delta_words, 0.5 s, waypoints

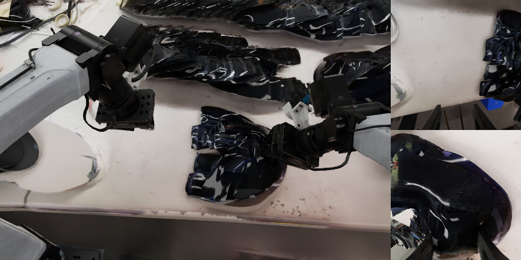R 180 666 242, -49 87 7, 85 50 -18, 54. L -102 590 275, 20 98 0, 98 -20 -7, 40. Camera 723, 1 91 41, 100 -2 0

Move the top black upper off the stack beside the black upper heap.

R right 14 up 34 away 3 ccw 2 tipright 1 close 3 L right 0
